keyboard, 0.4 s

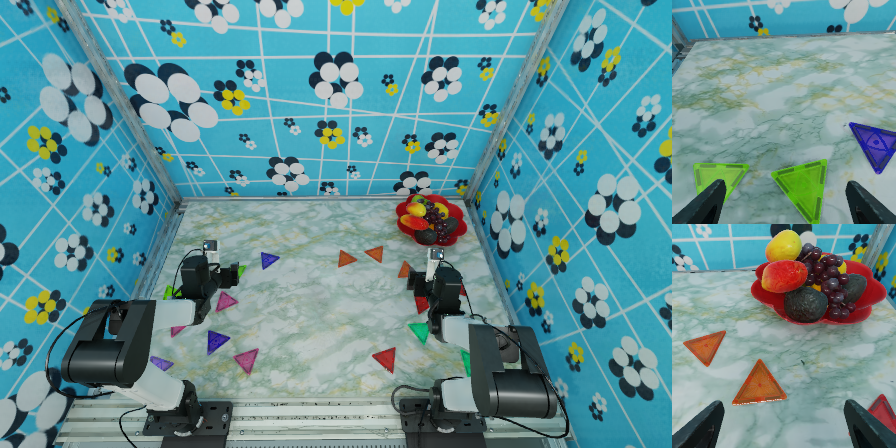R 268 803 480, 3 46 89, 100 0 -3, 85. L -354 819 511, -2 52 86, 100 4 0, 85. Camera 898, 0 77 64, 100 0 0

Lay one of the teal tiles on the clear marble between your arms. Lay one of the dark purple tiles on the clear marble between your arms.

R> a1 f18 s30 k14 q6 l3 L> d21 f12 w15 k12 e9 j5
